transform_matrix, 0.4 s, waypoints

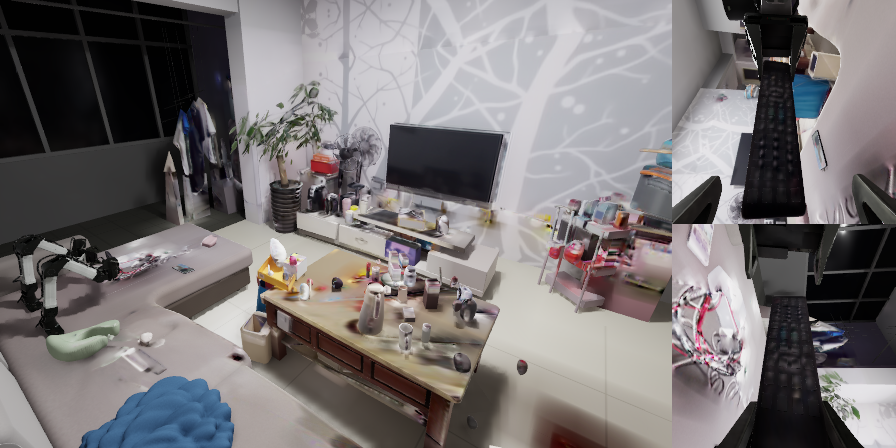R 430 -78 220, 37 93 -4, 6 1 100, 45. L 409 95 214, 35 -93 -7, -11 3 -99, 91. Camera -233 -2478 1366, 73 55 -40, 60 -80 0
right matrix: -0.925 0.064 0.374 0.430 0.375 0.013 0.927 -0.078 0.055 0.998 -0.036 0.220; gripper: 0.045
left matrix: -0.928 -0.115 0.355 0.409 -0.360 0.030 -0.932 0.095 0.097 -0.993 -0.069 0.214; gripper: 0.091

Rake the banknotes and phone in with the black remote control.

right matrix: -0.763 0.131 0.633 0.498 0.641 0.031 0.767 -0.111 0.081 0.991 -0.107 0.199; gripper: 0.000
left matrix: -0.871 -0.316 0.375 0.392 -0.407 0.040 -0.912 0.106 0.273 -0.948 -0.163 0.205; gripper: 0.094
